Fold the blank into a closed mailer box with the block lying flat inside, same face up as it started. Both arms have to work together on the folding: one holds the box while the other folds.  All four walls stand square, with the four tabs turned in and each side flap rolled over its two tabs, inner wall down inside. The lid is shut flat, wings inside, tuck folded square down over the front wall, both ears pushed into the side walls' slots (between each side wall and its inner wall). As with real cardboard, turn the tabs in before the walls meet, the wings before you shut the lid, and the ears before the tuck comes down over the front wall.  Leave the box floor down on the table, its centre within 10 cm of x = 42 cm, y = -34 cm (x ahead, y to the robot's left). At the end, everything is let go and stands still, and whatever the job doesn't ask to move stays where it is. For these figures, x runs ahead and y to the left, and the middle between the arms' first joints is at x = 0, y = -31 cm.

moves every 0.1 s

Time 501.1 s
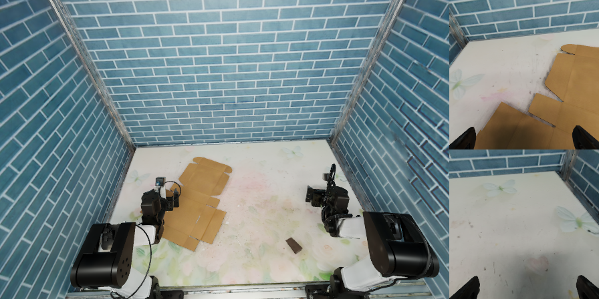C546 R600697377514543589599498486092 L431694377492539592599509505092

R489503500499496500460 L506510498495504496460
R479505500497492500460 L512520496490508492460
R467506501497490500460 L511520499487510490460
R456505502496489499460 L507515503485510489470
R455503504497490499460 L505509506486510489480
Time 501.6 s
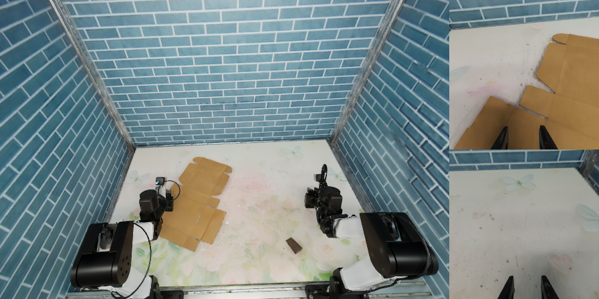C546 R589699376504546589600498497015 L433697377502548588600502497027

R457502505497492499475 L506509505486511488494
R461499508498494499493 L507512502484511488500
R463497509499495500500 L507514500484511489500
R462498508499496500500 L508513500484512489500
R462498508498496500500 L507513499484512489500
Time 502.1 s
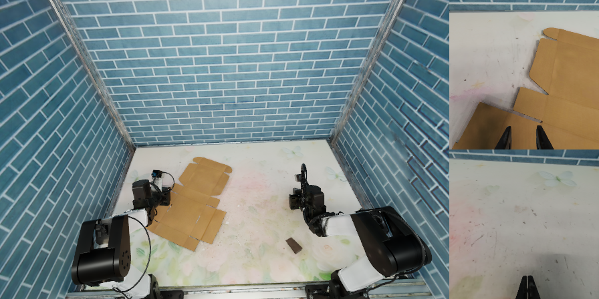C546 R573701377493549587599497510000 L433697381515557581599490488024

R462499508498496500500 L507512499484512489500
R462498508498496500500 L507512499484512489500
R461499508498496500500 L508512499484513489500
R461500507498495500500 L507511498484512489500
R460499507498495500500 L507511497484512489500
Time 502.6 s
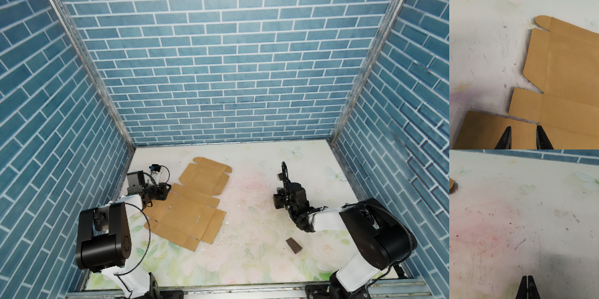C546 R554701379483553583598497522000 L433699384532566568595476479024

R460500507498495499500 L507510496484512488500
R460499507498495499500 L508510496485512488500
R459500507498495500500 L508510495484512488500
R459500507498495500500 L508509494484512487500
R460501506497495500500 L508508494484512487500
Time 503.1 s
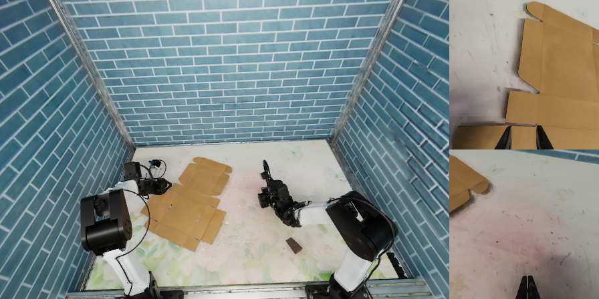C546 R538702380475555580595497531000 L433700387545571554589464473024

R458500506497494499500 L507507493484512487500
R458500506497494499500 L508507492484512487500
R459501505498494499500 L509506491484511486500
R458503504497494499500 L509506490483511486500
R457504504497494499500 L509505490482511485500
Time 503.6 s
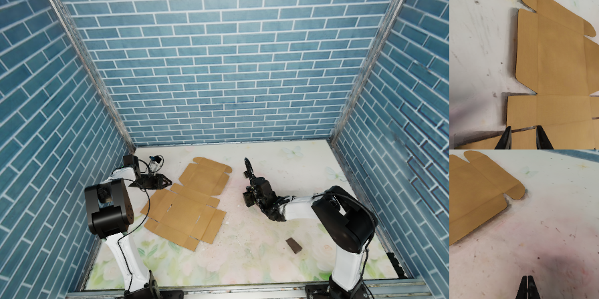C546 R521702381468558575591498541000 L433702391558572538581451468024

R457502504497494500500 L508504490483511486500
R456502504497493500500 L508503489482511485500
R456502503496492500500 L509502486481510485500
R456503503496492500500 L509501486481510484500
R455504501496491500500 L507503491484507487500
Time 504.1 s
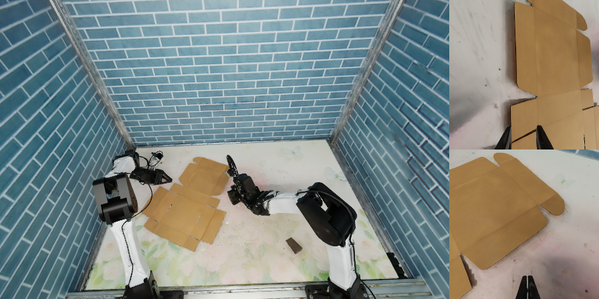C546 R502703383460560569586499551000 L432703395569570520571439466024

R454505501496491499500 L503505498487504489500
R456505500496491499500 L501505502490501491500
R457505500496491499500 L502503497492500492500
R462505499496492499500 L504501491492500492500
R466506499497493499500 L505499488492500492500
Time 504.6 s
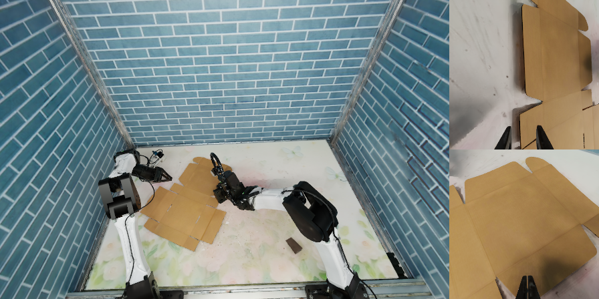C546 R487704385454562563581501558000 L431705398571569515569436466024

R471506498497494498500 L505499490493500493500
R477506498497494498500 L505501491494499493500
R481502500498496498500 L505502491494499493500
R485500501499497499500 L504502492494499494500
R486499502 L503503493495500496500
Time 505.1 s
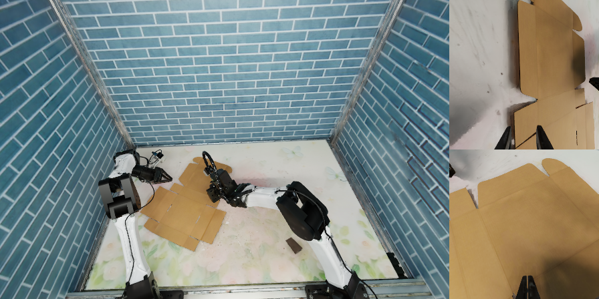C546 R480704385452564559579502562000 L432705397574566513566432469024

R486499501 L502501495497500498500
R486500501 L501498499
R486500501 L500496501
R487499501 L500496501
R490500501 L500496501
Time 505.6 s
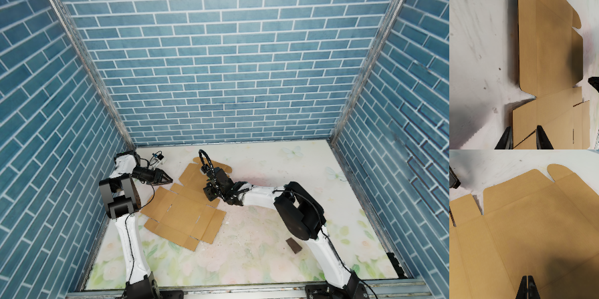C546 R476703386451564559578502563000 L433706395576564511564429471024

R493501500 L499497501
R495502499 L499497501
R495503499 L500497501
R495502500 L500497501
R495502500 L500497501
R495501500 L499497501
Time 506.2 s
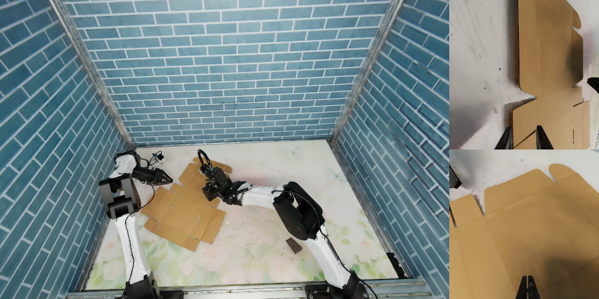C546 R475703386451565558578502563000 L433706395576564511564429471024

R496500500 L499497501
R498499500 L499497501
L499497501
L499497501
L500497501
L500497501
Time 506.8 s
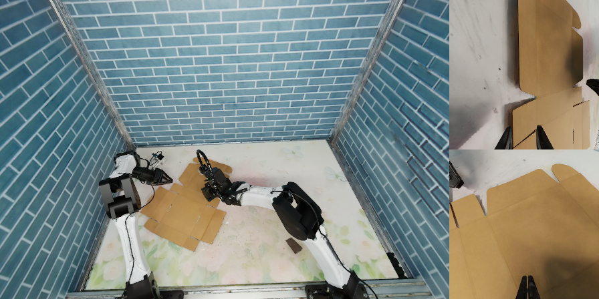C546 R474703386451565558577502563000 L433706396576565511565429471024

L499497501
hold
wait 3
R497505502
R493511503
R493520501 L500504502
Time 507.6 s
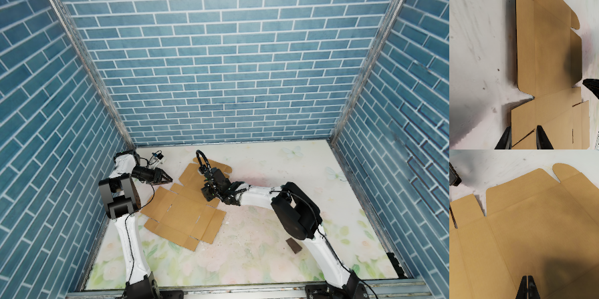C546 R473705386451565558577502563000 L433705396575565511565430471024

R494527497 L499507503
R496522496 L500511503500499500500
R497516497 L501515501
R500514499 L502520498
R501514500 L503522495497498499500
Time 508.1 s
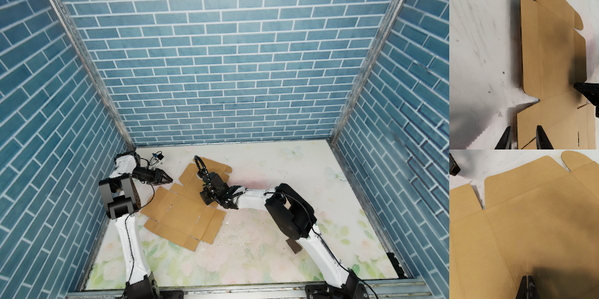C546 R471711386450565558577502564000 L432707396575565513565431469024

R502515498 L504518494497498499500
R504516497 L504513494498498499500
R504513497 L506505498
R503510497 L508503500
R503510497 L512503497
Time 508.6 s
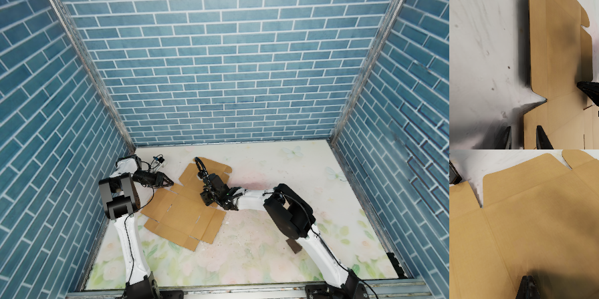C546 R471712386450564558577502564000 L433711395575565514565430470024

R504510497 L515502492
R504510497 L516501491
R503510497 L513500494
R504510497 L509499497
R504510497498501498500 L506499497
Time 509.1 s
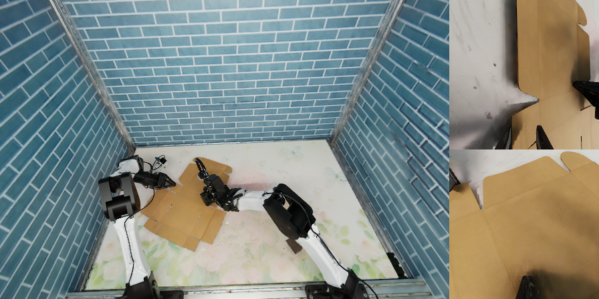C546 R471713386449562560577502564000 L436710393575565514566431470024

R504510497498501498500 L507498496
R504510497497500498500 L508496496497499499500
R504509496497500497500 L510492495497499499500
R503509496497500497500 L511489495497500499500
R504509497497500497500 L512493495497500499500
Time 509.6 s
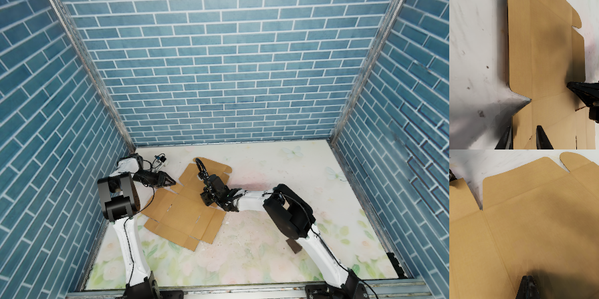C546 R471713386449562560578502563000 L437706393574565516566432470024

R503509497497500497500 L512498495497500498500
R505503495497500497500 L511506493496500498500
R507498493498500497500 L511512492496500498500
R508484494498500498500 L510512492497500498500
R508470494 L509510493
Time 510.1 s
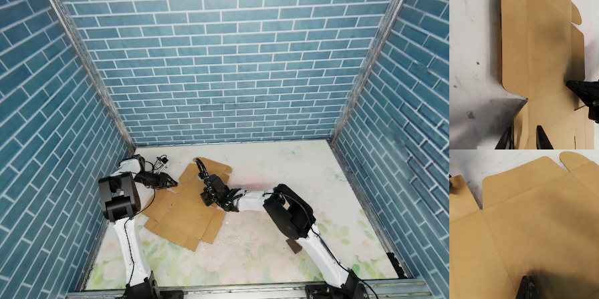C546 R472713386450562560578502563000 L438708392575565514566431471024

R515461488497500497540 L507505496
R519453485496501497540 L507501498
R525453480498501499540 L506500498
R526454479500501502521 L507501497
R527456479502500505514 L507502497497500498500
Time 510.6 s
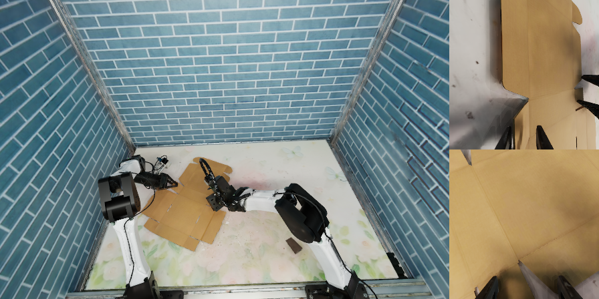C546 R483712377460575552579499562056 L439708391574565515566431470024

R524454482504501507500 L507503497497500498500
R522454484505501508500 L506502497498500498500
R520454486505501509500 L504502497
R520454487506501509500 L502502498
R519454487506500510500
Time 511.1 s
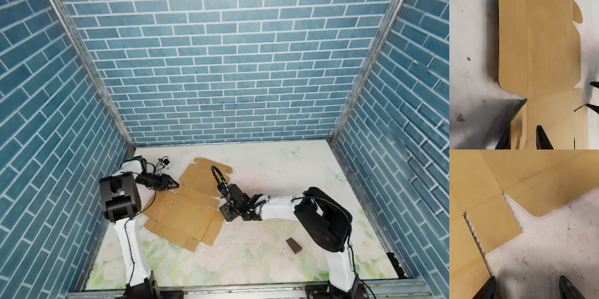C546 R500712362466581547579498561059 L440709390575565513565430471024

R518454487506500510500
R518454488506500510500
R518455489506501510500
R519458489506501510500
R520460488506501510500
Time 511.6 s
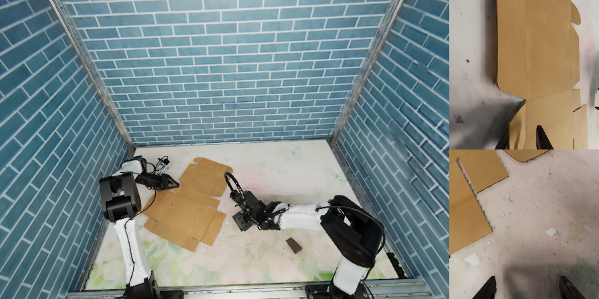C546 R513710352468584544579498561059 L440709391576564514565430471024

R521463487506501509500
R520464487505501509500
R520465487505501509500
R521466487505502509500
R522469485505502508500
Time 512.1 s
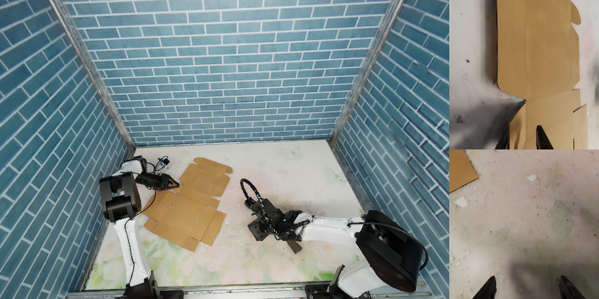C546 R527708341471586542580498560059 L440709391576564514565430471024

R522471484504501508500
R522473484504501507500
R523474484504501507500
R512475492505501508500
R513477491504501507500
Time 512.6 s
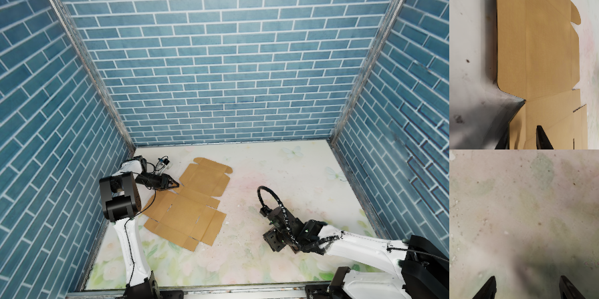C546 R541706330473588539581499558059 L440709391576564514565430471024

R515479489504501507500
R522479483503501506500
R513479490504500507500
R514481489504500506500
R517484486503500505500
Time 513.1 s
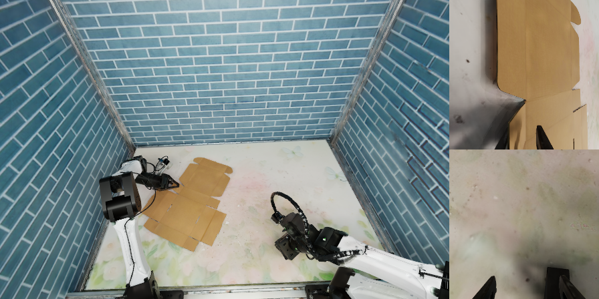C546 R551705322475590537582499557059 L440709391576564514565430471024

R523484481503500505500
R514483489504500506500
R512485489503499505500
R510486489503498504500
R511487488503498504500
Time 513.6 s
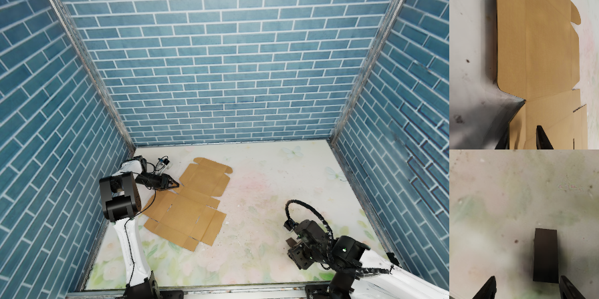C546 R561704314477591535583500555059 L440709391576564514565430471024

R508486491504498505500
R506487494504499505500
R503488496505499505500
R500488499506498505500
R497485505506498506500
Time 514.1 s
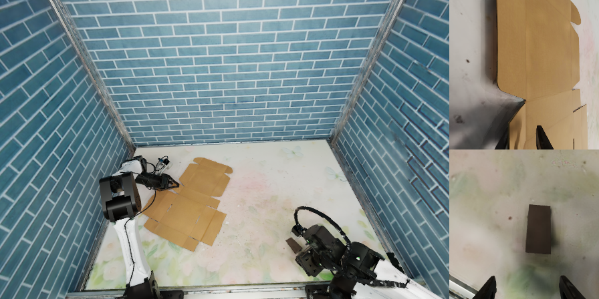C546 R566703309479592533584500555059 L440709391576564514565430471024

R495482510507498507500
R494479514508498508500
R492476516509497508500
R489475516510497509500
R487474516510496509500
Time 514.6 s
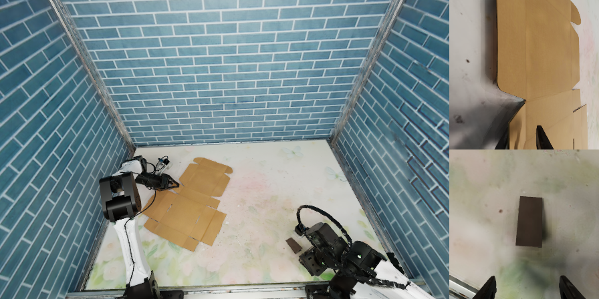C546 R569704309481593531585500553059 L440709391576564514565430471024

R486475516511496509500
R486476516511497509500
R486476516511497509500
R486476516511497509500
R488479515510498508500
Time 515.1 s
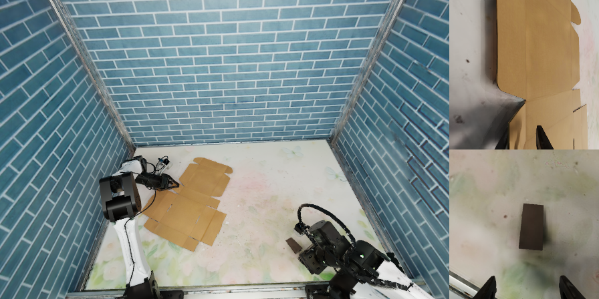C546 R567700311477591533584501555059 L440709391576564514565430471024

R491485511508499506500
R494492507505499503500
R497496503
R499498502
hold
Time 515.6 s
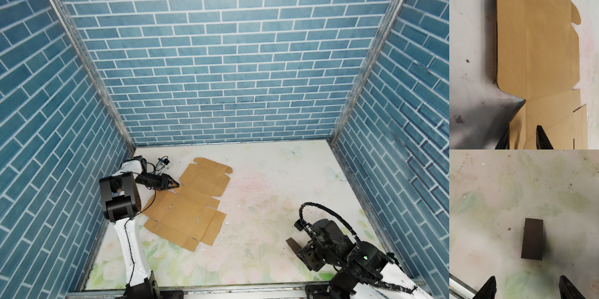C546 R566698313473589538583501556059 L440709391576564514565430471024

hold
hold
R495503514500506500500
R490507528500511500500
R488508533499513500500
R493515523501510501500
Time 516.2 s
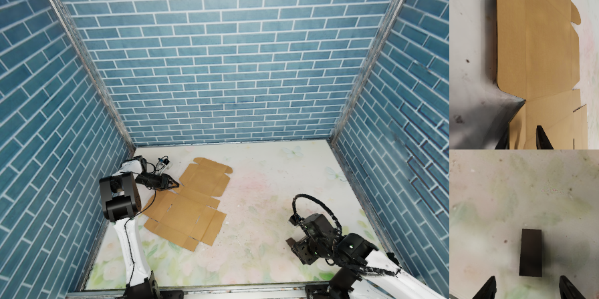C546 R563701318477591536586502551059 L440709391576564514565430471024

R497516512504507502500
R501520503504505502500
R504525497501504500500
R504523498499503499500
R502519502
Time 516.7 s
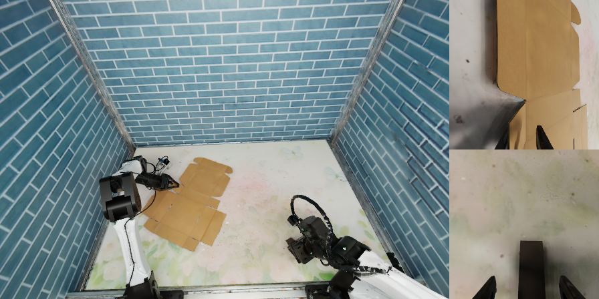C546 R562705320476588541588502548059 L440709391576564514565430471024

R502515502
R502516501
R503517500
R503518499498502498500
R505518497498502498500
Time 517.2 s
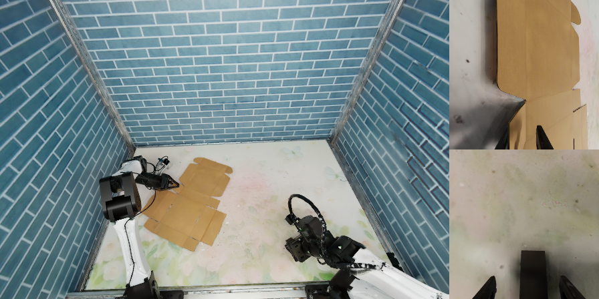C546 R560708322475587541588502548059 L440709391576564514565430471024

R507518494498502498500
R508517493498502498500
R508515493498502498500
R507511495498502498500
R506510495498502498500
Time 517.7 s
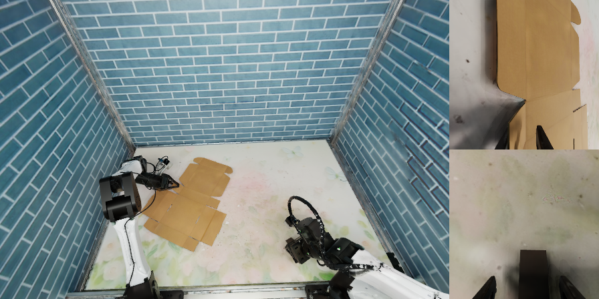C546 R561710322475588541588502548059 L440709391576564514565430471024

R506510495498502498500
R506510495498502498500
R506509496498502498500
R504506497
R502503499
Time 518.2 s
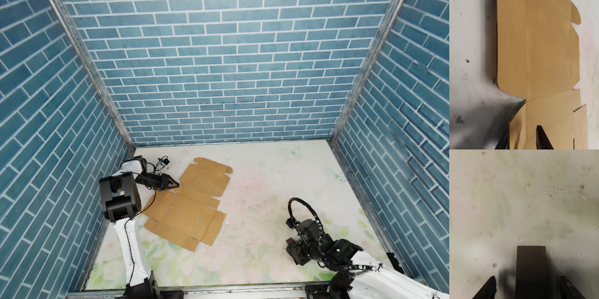C546 R562712321477589540588502547059 L440709391576564514565430471024

R501502499
hold
hold
hold
hold
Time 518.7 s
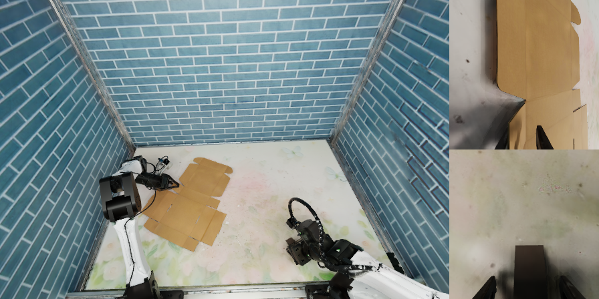C546 R562712321477589541589502546059 L440709391576564514565430471024

R500500500500499500460 L500499500
R500500500500499500460 L500499499
R500500500500499500479 L499499500499501500476
R500501499499499500492 L498499502499501500476
R500500499499499500492 L499499502499501500492
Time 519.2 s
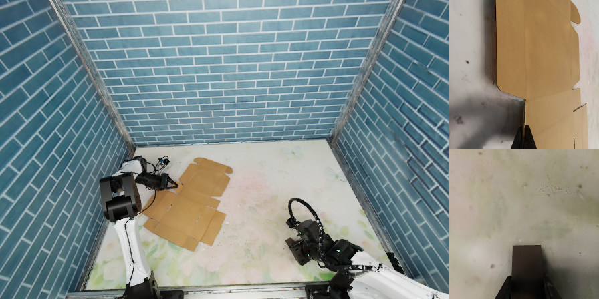C546 R562712321477588541589502546028 L440709391576564513565430470002

R500500499500499500492
R504492492 L500495499
R509485485 L500491497
R501478496 L502490502499498500498
R492475510498500498490 L504488506499497500498
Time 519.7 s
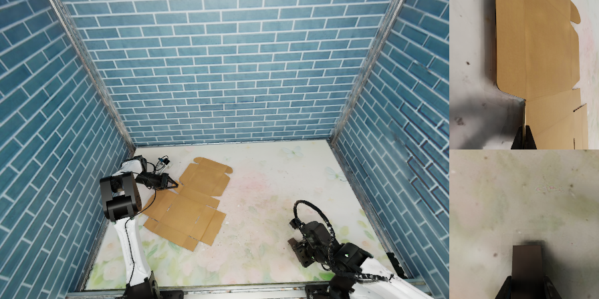C546 R563708320476587542589502546028 L440709391576564513565430470002

R483472523497501498490 L505488511499496500498
R483476523 L505487512500496500498
R477479528502502502490 L513487516501494500498
R472483532504502502490 L519488517501491500498
R469484535504502503490 L522488517501490500498
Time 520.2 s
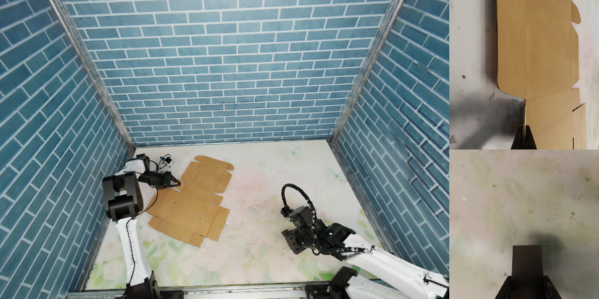C546 R557704327480591536589501546028 L444709394576564515565428475002

R467487539505503503490 L528485516502489501498
R466486541506504504490 L534485517502488501498
R471486534506504504490 L526485515503489502498
R470487535506504504490 L527484517503488502498
R469488536505504503490 L528484518504487501498
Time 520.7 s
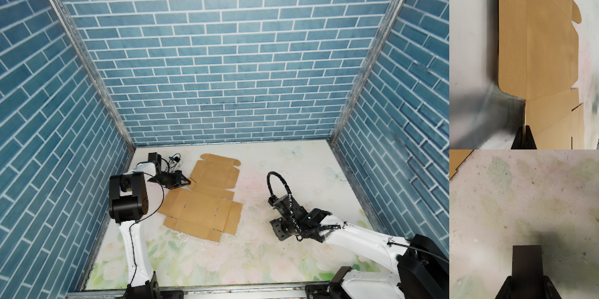C546 R548704337480591537590501544028 L455709395574564520567428482002

R472490532504503503490 L522484517504488501498
R470490533505503503490 L526484517504488501498
R470490534505503503490 L529483518504487501498
R473491530504503502490 L523483516504488502498
R471491533504503502490 L527483515505487501498
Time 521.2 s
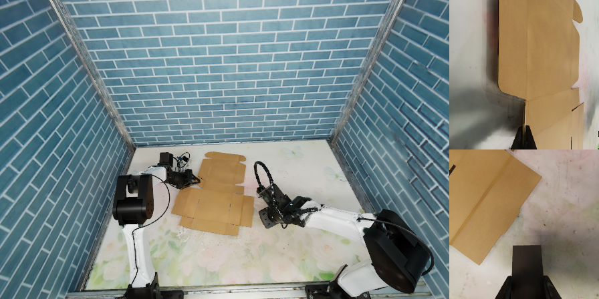C546 R538703348480590538590501543028 L467709397571565527569428490002

R470491534504504502490 L529483516505486501498
R473492530503503501490 L524483515505487501498
R472493531503503501490 L527483516505487501498
R471493531502503501490 L529484515505486500498
R475494527502503501490 L523484514505487500498
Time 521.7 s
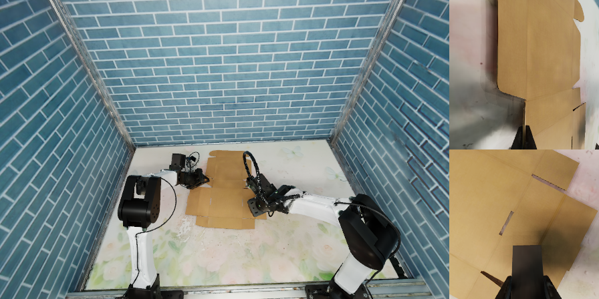C546 R527702361480589541591502541028 L479709399567566535571429498002

R474496527501503500490 L525484511505488500498
R476497525501503499490 L522485509505489500498
R476497525501503499490 L519485508505490500498
R479499521 L515486506504493500498
R484501516 L511486506504494499498
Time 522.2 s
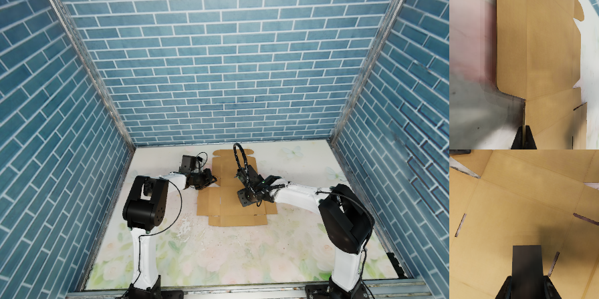C546 R518701370480588542592502540028 L487709399563566540571430503002

R485502514 L508486505504495499498
R488502510 L506487504504496499498
R492505505 L505487505504497500498
R496507502 L504488505504497500498
R497509501 L503489505504497500498
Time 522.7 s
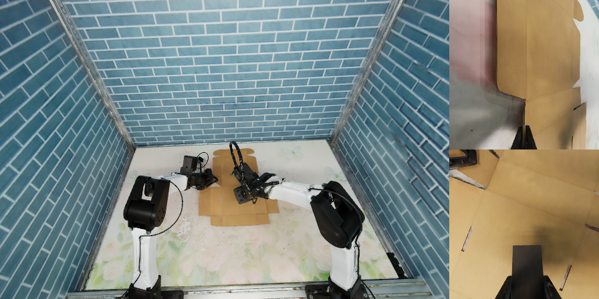C546 R515703373480589542592502539028 L488709399563566541571429504002

R497510502 L503489505504497500498
R498511500 L503490505504498500498
R499513499 L503491504504498500498
R500513498 L502492504504498500498
R499510499 L502492504504498500498
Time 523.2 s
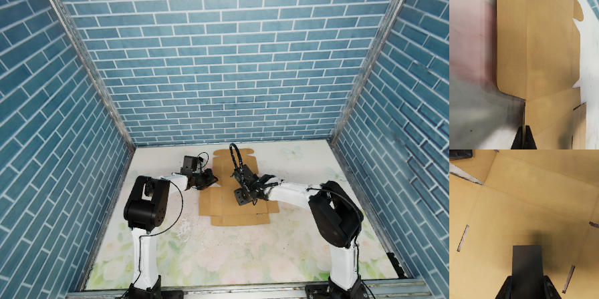C546 R515705373480589542592502539028 L488709399563565542571429504002

R498507500 L502492504504498500498
R497505501 L502492504504498500498
R498506500 L502492504504498500498
R498506500 L502492504503498500498
R498506500 L502492504503498500498
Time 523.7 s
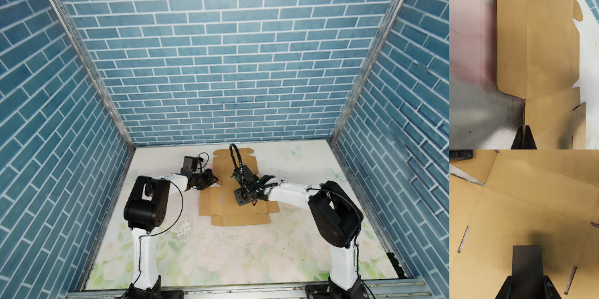C546 R515705373480588542592502539028 L488709399563565543570429504002

R499505500 L502492503503498500498
R499503500 L501492503503498500498
L500492503
L500492504
L500492504
